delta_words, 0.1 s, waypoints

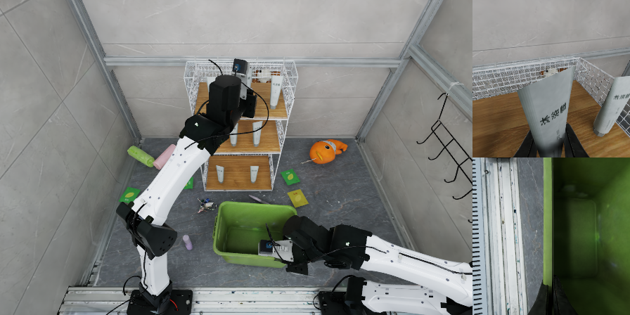R 121 727 225, -49 86 14, 9 -11 99, 3. L 26 401 595, 32 16 93, 95 1 -32, 24. Camera 883, 0 76 65, 100 0 0

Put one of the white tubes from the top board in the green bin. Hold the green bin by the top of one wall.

R right 10 down 1 near 6 tipnear 1 cw 1 close 3 L right 1 near 1 tipaway 0 close 24
